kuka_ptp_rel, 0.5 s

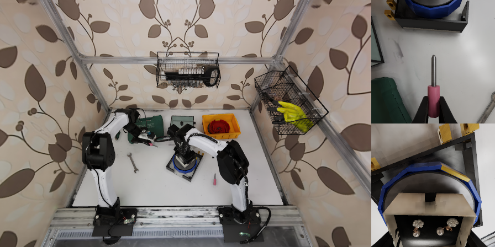R joints 44 115 95 -69 0 94, 275 -36 88, 0 0 -100, -76 -65 0, 73. L joints -7 119 98 -76 31 110, 363 177 106, -16 -51 -85, -92 39 -6, 14. Camera -121 -35 885, 63 -1 -78, -1 -100 0

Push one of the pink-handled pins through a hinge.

R: GRIP(70.8)
L: PTP_REL {A1 -0.07, A2 0.02, A3 0.09, A4 -0.02, A5 -0.29, A6 -0.41}
L: GRIP(11.8)
